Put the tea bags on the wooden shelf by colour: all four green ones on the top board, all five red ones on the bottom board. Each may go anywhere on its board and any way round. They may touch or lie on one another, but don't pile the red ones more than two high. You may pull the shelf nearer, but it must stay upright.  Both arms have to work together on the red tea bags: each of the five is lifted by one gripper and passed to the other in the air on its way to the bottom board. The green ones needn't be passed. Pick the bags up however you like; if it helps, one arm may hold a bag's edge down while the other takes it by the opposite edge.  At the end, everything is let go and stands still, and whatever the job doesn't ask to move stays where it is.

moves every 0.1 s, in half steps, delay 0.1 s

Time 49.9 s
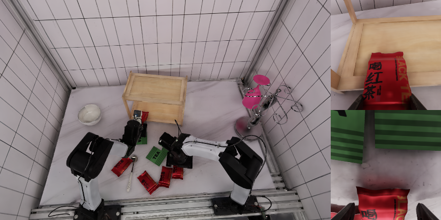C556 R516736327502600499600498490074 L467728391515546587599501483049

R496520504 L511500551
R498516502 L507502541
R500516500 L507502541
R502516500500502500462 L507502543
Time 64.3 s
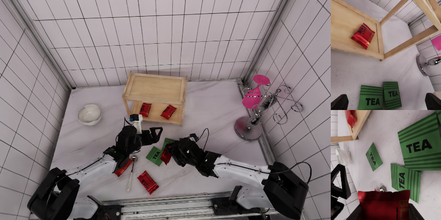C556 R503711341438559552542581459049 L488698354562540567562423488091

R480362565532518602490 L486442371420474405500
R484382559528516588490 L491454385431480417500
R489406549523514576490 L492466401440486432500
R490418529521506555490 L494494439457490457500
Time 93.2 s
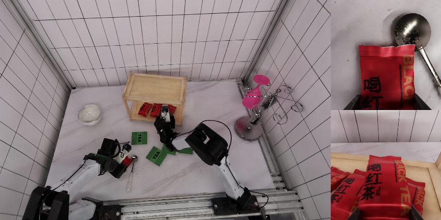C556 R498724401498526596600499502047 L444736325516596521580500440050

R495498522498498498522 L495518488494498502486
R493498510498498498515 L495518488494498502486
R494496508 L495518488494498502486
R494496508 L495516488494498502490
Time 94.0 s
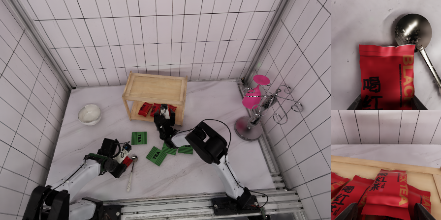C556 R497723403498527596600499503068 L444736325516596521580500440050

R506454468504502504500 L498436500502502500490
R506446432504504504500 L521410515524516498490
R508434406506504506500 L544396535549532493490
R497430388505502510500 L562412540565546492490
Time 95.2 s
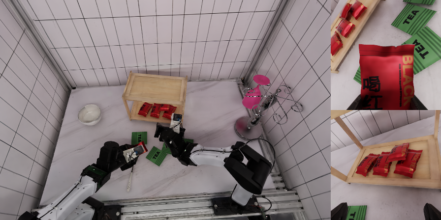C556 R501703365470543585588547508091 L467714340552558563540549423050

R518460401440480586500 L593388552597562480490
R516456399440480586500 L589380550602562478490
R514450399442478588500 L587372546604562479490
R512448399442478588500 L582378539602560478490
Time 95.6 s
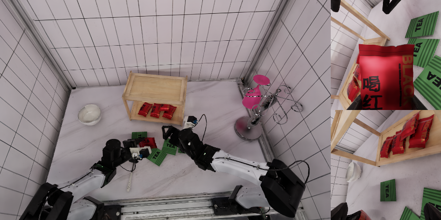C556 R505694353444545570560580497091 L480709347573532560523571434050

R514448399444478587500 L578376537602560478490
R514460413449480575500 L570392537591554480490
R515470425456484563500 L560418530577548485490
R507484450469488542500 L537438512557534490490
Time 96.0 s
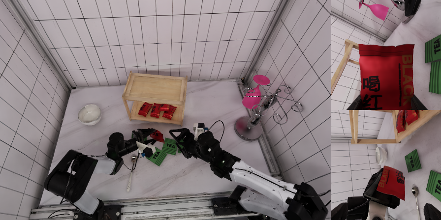C556 R509688341424535555527594478091 L491701355589507546515589457050

R500488468482492527500 L518452499541520493490
R495486482493494516500 L505460492526512494490
R499486490499498512500 L500470496518506495490
R501486492503498510500 L500480500512504497490
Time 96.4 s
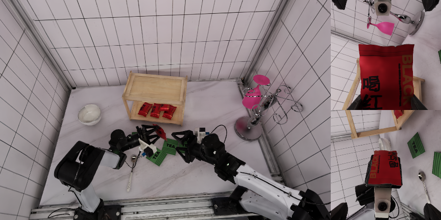C556 R509688338420534550521593470091 L494696355592499539515593467050

R502486494503500508500 L498484502510502499490
R502488494504500506500 L498488504508502499490
R500488498504500504500 L500492504
R500494498 L500496504
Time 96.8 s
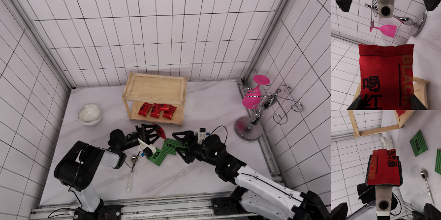C556 R509687337419530551517594471091 L493694355593496538516594471050

hold
hold
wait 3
R477492521506490504500
R453482541511480509500
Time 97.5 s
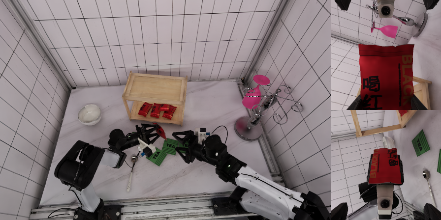C556 R509686337419529550517595472091 L493694355593496537516595471050

R440490554509482509500
R434486554512488507500
R435478538511490509500
R436474536513494509500
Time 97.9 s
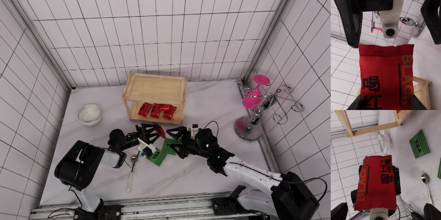C556 R501692345416531545519594471091 L493694355593496537516595471050

R453488521508496505500
R474498506506496500500
R488492503504498500460
R492490505504500502460
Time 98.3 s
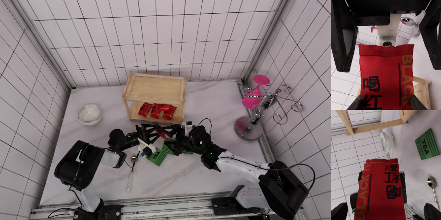C556 R497692347415530543519594472072 L493694355593496537516595471050

R492492505504500500464
R492496503502500500484
R492496503502500500486
R492496503502500500487
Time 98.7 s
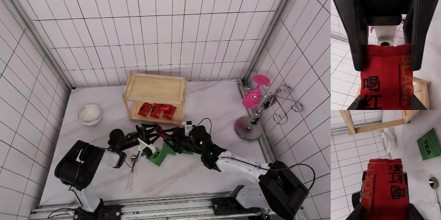C556 R496692347415529544518594473049 L494695355593496537515595471050

R492496503502500500488
R494496504502500500488
R494496504
R496496502
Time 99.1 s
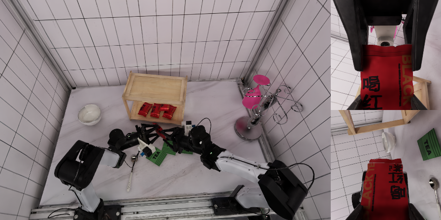C556 R496692347415529544518595473049 L493695355593496537515595471050

R496496502
hold
hold
hold
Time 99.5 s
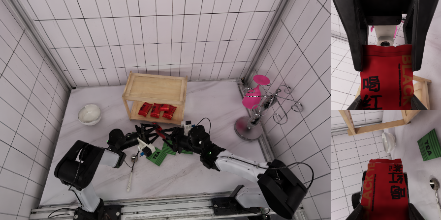C556 R496692347415529544518595473049 L493695356593496538515595471050

hold
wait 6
R500496498 L502494496500500500540
R500494498 L502488494502502498540
R500498498 L477494481500504500529
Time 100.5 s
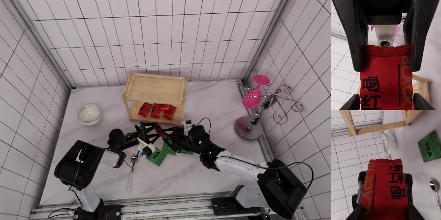C556 R495691348415528545518595474049 L493695356592496538516594471088

R504504498 L450500471498504504500
R501518520516506475490 L422516471479502511500
R495528542533514454490 L401532480459500519500
R486544555546520433490 L405546486436498526500
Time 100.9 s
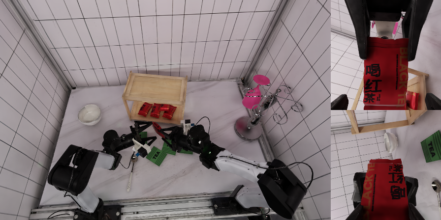C556 R493689349416529547522596481049 L483693355590500543515593466091

R490566561551526421490 L413562482420498533500
R498582564552528413490 L423576483408498534500
R504584566554532409490 L421586481400498534500
R504580564554530409490 L413586478396494533500
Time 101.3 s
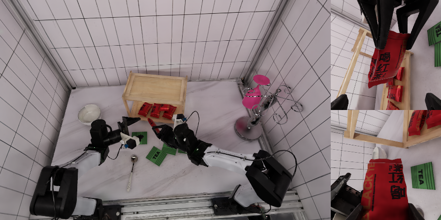C556 R487697357433540562553584504049 L470696360585526546507580441091

R502578560552530411490 L408576472394492533500
R504578558552528411490 L406572472392492533500
R506578559552528413490 L406570468392490533500
R508574557552528413490 L410568462394490531500
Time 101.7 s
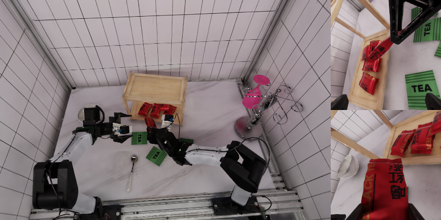C556 R482708364456544578583553517049 L455702366574557536503550414091

R506566559553528417490 L415560454398490530500
R507550555553526421490 L429552457410492522500
R509540553553526427490 L438544466423494515500
R518518537539522448490 L464530462445498507500
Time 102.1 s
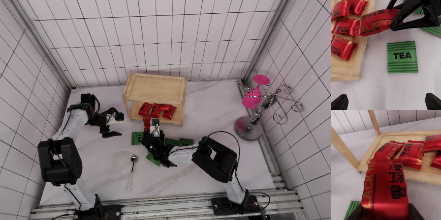C556 R478719372477535591597513519049 L442709369561578515506514401091

R523502523524516469490 L485518457464500500500
R525492512513512485490 L499506452476502494500
R520494507506510492490 L502500464485502491500
R518500503502510494490 L504498470487502491500
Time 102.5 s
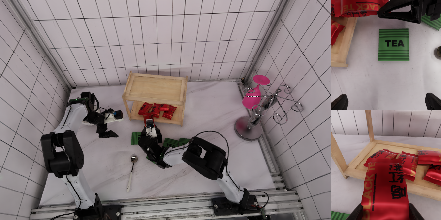C556 R478719374484527595599501517049 L439711366557582507507503400091

R518504503500508496490 L504498474489502489500
R514506503500506496490 L505498478493502492500
R510508501 L505498486495502492500
R508508501 L508498493497502492500
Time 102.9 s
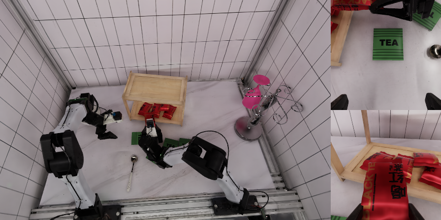C556 R480718375487526596599500514049 L439711364558581504507500400091

R506510500 L508500495498502494500
R504510500 L504502498
R504510498
R504510498
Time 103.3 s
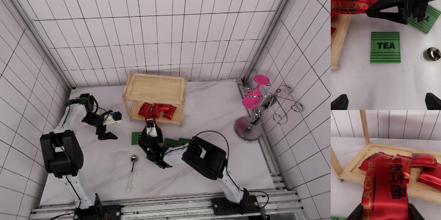C556 R480718375487526596599499513049 L440711363561579503506499400091

R504508498
R502508498 L500504502
R502508498
R502506498
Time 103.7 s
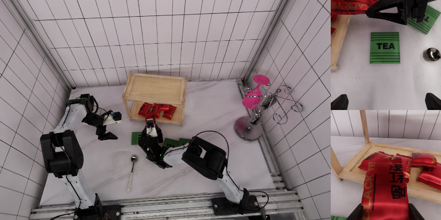C556 R480719375488526596599499513049 L440711363561579502506498400091

R502506498
R502506498
R500504500
hold
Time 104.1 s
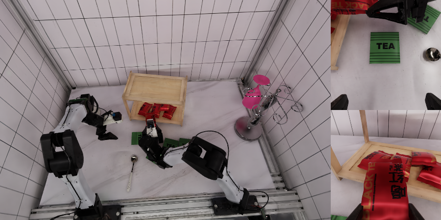C556 R480719375488527596599498513049 L440711363561579502506498400091

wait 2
R494506528
R490512556
R485514583500500502490
R482506601
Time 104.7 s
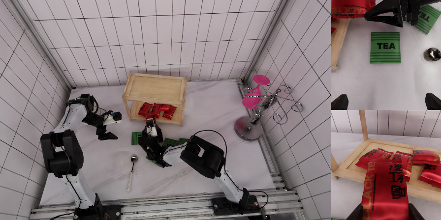C556 R480723380489528595599497512049 L440711363561579503506499400091

R480498601
R474496595502498502490
R475494575
R478494557
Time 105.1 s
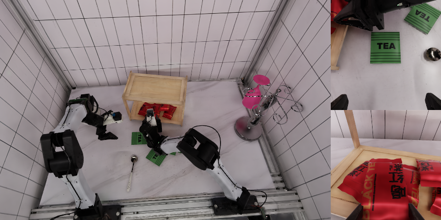C556 R478724396491527596600499510049 L440711363561579503506499400091

R483492545
R485490545
R485488547
R489490549
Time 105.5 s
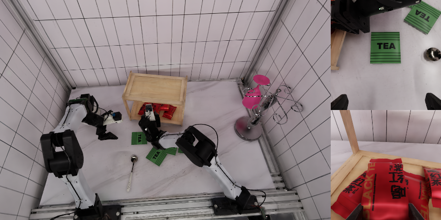C556 R477724403490527596599498511049 L440711363561579503506499400091

R490492533500496500520
R493492520500496500520
R491492509500496500514
R490490507
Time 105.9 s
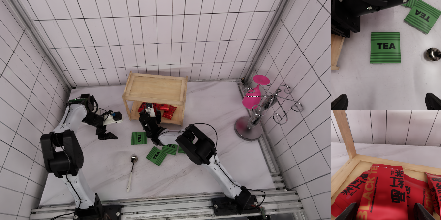C556 R477725406490528595599498511068 L440711363561579503506499400091

R492488507
R492488507
R494488508
R496492506
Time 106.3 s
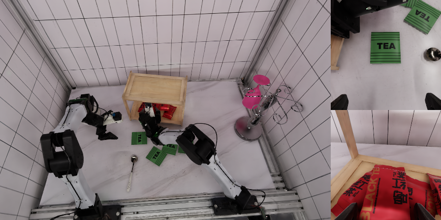C556 R476724406489528595599498512068 L440711363561579503506499400091

R501470488504500504500
R506448472506502506500
R512444439506504506500
R515426415507504508500
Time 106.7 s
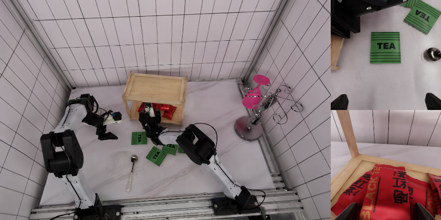C556 R478725404490530595599496512068 L440711363561579503506499400091

R509416394507504510500
R503418390509504515500
R525434391499508514524
R553456393489512513524
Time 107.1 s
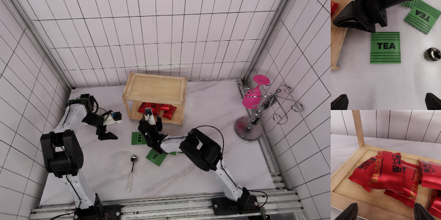C556 R478720387488531594599495514079 L440711363561579503506499400091

R595476392471520510513 L531506486502512500500
R623488390459526507500 L562514472504526500500
R640498385452528505500 L603528448502542500500
R644508379448526503500 L633534432502556500500
